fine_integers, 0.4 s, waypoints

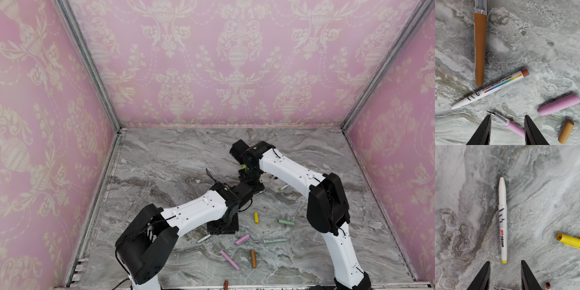R 355 -34 56, 1 0 -100, -95 -30 -1, 31. L 201 74 53, 0 0 -100, 1 -100 0, 34. Camera -93 111 891, 63 -3 -78, -2 -100 2
35468,-3371,5642,-25279,18513,-50,3074,20065,7440,5335,31394,115,-23,3414

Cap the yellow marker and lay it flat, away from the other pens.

35973,-3865,789,-25208,18591,-32,3022,20068,7443,5334,31395,115,-20,3292
